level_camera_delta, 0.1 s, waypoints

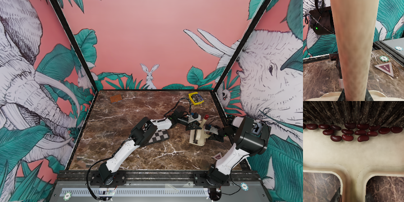R 429 855 379, -47 88 11, 29 4 96, 25. L 336 754 406, 94 13 -33, -33 -2 -94, 20. Camera 874, 0 76 65, 100 0 0

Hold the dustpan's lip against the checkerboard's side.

R497486499502500499475 L481471501497498505480
